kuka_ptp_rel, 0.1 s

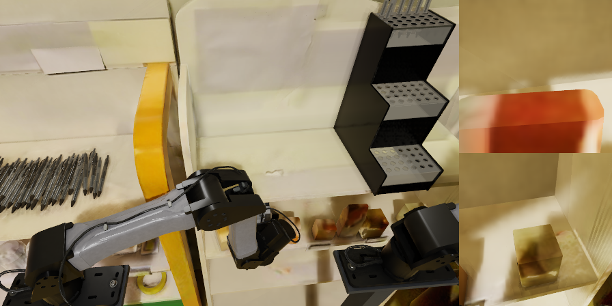R joints -93 150 39 38 -64 -72, 143 -575 -145, 89 -18 -42, -20 -98 -1, 92. L joints -73 175 89 49 -62 -33, 286 -100 -200, 95 -10 -28, -11 -99 -3, 57. Camera -218 19 540, 72 -4 -69, -7 -100 -1

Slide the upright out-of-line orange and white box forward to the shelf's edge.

R: GRIP(92.0)
L: GRIP(51.7)
